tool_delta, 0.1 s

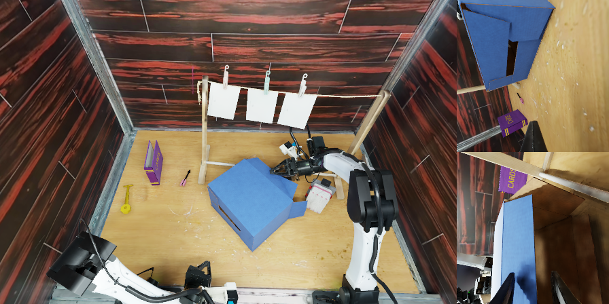R 174 772 514, -94 35 2, 35 91 24, 40. L -67 781 188, 25 50 82, -15 86 -48, 0. Camera 893, 0 78 63, 100 0 0

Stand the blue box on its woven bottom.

R508490515498503495493 L500500500500500500501
